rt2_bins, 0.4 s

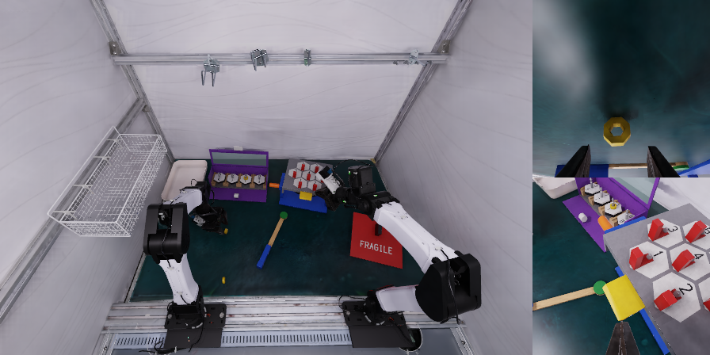R 361 -141 228, 55 60 -58, 74 -68 0, 0. L 322 245 40, -5 -39 -92, 97 -24 6, 41. Camera -133 64 887, 66 -1 -75, -2 -100 0

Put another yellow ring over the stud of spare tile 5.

0 128 128 128 128 128 128 255 127 124 120 127 134 125 139
